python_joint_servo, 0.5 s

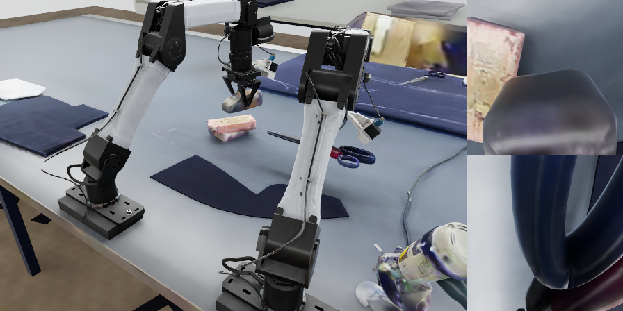R joints 13 136 127 -90 -12 95, 405 -97 104, -19 18 -97, -98 -14 17, 25. L joints -8 132 131 -88 1 13, 440 164 145, 2 -2 -100, -37 -93 1, 52. Camera -377 -412 535, 70 52 -50, 59 -80 0
right.servo_j([0.230, 2.366, 2.219, -1.572, -0.216, 1.651])
right.gripper.move(0.025)
left.servo_j([-0.141, 2.296, 2.282, -1.541, 0.016, 0.231])
left.gripper.move(0.052)

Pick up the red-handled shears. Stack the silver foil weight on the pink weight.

right.servo_j([0.437, 2.228, 2.199, -1.607, -0.203, 1.481])
right.gripper.move(0.000)
left.servo_j([-0.006, 2.431, 2.545, -1.610, -0.007, 0.618])
left.gripper.move(0.012)
